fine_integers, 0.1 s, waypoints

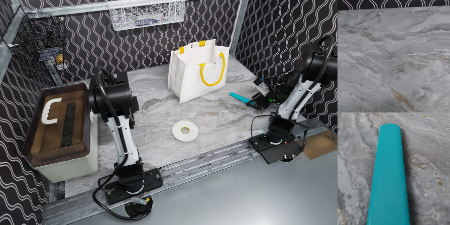R 234 -374 18, 68 35 -65, 46 -89 -1, 68. L 394 271 73, 92 -7 -38, -7 -100 1, 95. Camera -315 287 688, 66 -24 -72, -34 -94 0
23427,-37358,1786,-26094,-6266,-12008,6849,39415,27054,7274,25741,-834,17146,9460

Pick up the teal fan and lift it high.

23278,-36842,1396,-26010,-6159,-12011,6784,39415,27054,7276,25741,-834,17147,9460
